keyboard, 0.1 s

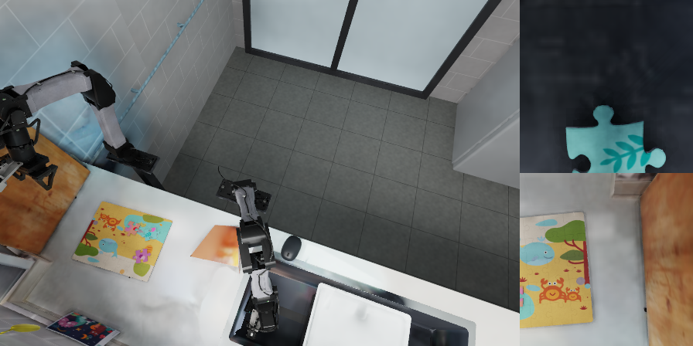R -669 823 365, -15 88 -44, -94 2 35, 92. L 1 1300 19, -8 97 -23, -93 1 37, 68. Camera 1323, 0 90 43, 100 0 0

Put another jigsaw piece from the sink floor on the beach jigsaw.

L> x1
